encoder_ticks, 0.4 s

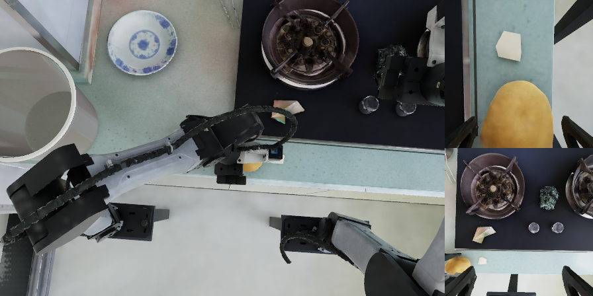R joints -12 78 98 -83 -7 -10, 283 -301 297, 46 2 -89, 0 -100 -2, 93. L joints -55 97 54 -29 13 32, 168 -49 32, 0 -39 -92, -100 -1 1, 93. Camera 49 -9 816, 18 1 -98, 7 -100 0
1911,2939,3160,1106,1974,1932,93,1421,3147,2666,1721,2195,2414,93

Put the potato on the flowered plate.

1911,2939,3160,1106,1974,1932,93,1421,3149,2664,1723,2186,2410,93
